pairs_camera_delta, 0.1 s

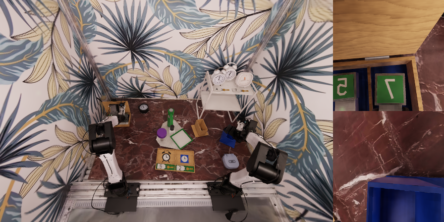R 468 162 925, -10 5 99, 80 59 5, 84. L -337 53 1020, 4 0 100, 100 1 -4, 20. Camera 887, 3 -62 -79

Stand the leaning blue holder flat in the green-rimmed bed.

R: position x=+0 y=+10 z=+3 rotation rx=-1.5 ry=+1.0 rz=+0.4 grip=+1 | L: position x=+1 y=+6 z=+9 rotation rx=-0.2 ry=-0.1 rz=-0.3 grip=-14
